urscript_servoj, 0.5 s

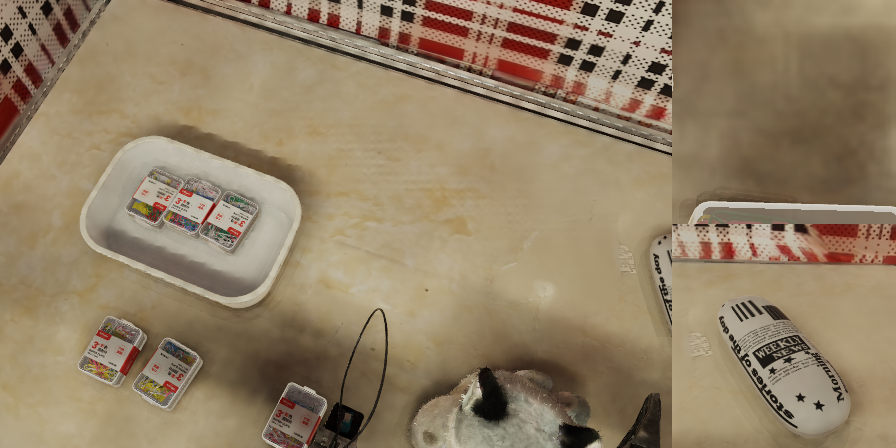R joints 3 90 15 63 4 -2, 378 -303 110, 98 -4 -22, -3 -100 5, 90. L joints -62 105 67 -50 -6 -59, 166 27 29, 10 3 -100, -6 -100 -3, 85. Camera 169 -13 787, 38 16 -91, 36 -93 -1
servoj([0.0440, 1.5685, 0.2657, 1.0935, 0.0742, -0.0262]) # right
rq_move(0) # right
servoj([-1.0872, 1.8389, 1.1658, -0.8793, -0.1124, -1.0280]) # left
rq_move(16) # left

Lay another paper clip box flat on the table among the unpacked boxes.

servoj([-0.9494, 1.6878, 1.3663, -1.1696, -0.1036, -0.6673]) # left
rq_move(15) # left
